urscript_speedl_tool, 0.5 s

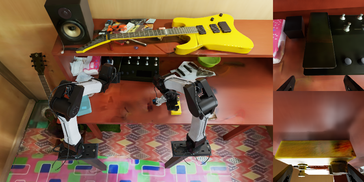R 239 914 456, 48 88 -1, 1 0 100, 90. L -162 876 649, 7 63 78, 100 1 -10, 83. Camera 958, 0 86 51, 100 0 0

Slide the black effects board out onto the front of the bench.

speedl(in_tool([-0.036, 0.018, -0.122, -0.17, 0.54, -0.49]), a=5) # right
rq_move(1) # right
speedl(in_tool([0.022, -0.002, 0.073, 0.01, 0.00, -0.01]), a=5) # left
rq_move(32) # left
